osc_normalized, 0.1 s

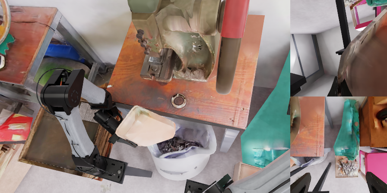R 276 -391 320, 46 -2 -89, -2 -100 1, 92. L 113 108 15, -42 -84 -33, 85 -49 18, 5. Camera 43 -188 870, 29 32 -90, 25 -93 -25

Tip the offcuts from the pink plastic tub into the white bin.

[0.000, 0.000, 0.000, 0.000, 0.000, 0.000, -1.00, -0.001, 0.002, -0.004, -0.010, 0.008, 0.005, 1.00]
